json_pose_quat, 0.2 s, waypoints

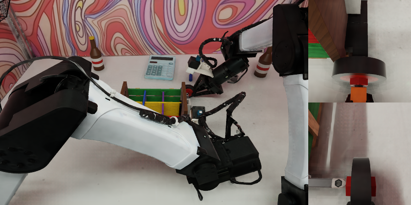R 436 -167 25, 4 71 -70, 100 -5 0, 14. L 207 -126 27, 79 -4 -61, -5 -100 -1, 14. Camera -127 -34 495, 74 2 -68, 0 -100 -3
{"right": {"position": [0.436, -0.167, 0.025], "rotation": [0.265, -0.668, -0.637, -0.280], "gripper": 0.014}, "left": {"position": [0.207, -0.126, 0.027], "rotation": [0.007, 0.896, -0.027, 0.443], "gripper": 0.014}}

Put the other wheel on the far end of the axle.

{"right": {"position": [0.426, -0.164, 0.026], "rotation": [0.259, -0.670, -0.638, -0.277], "gripper": 0.000}, "left": {"position": [0.206, -0.126, 0.027], "rotation": [0.009, 0.897, -0.034, 0.441], "gripper": 0.000}}
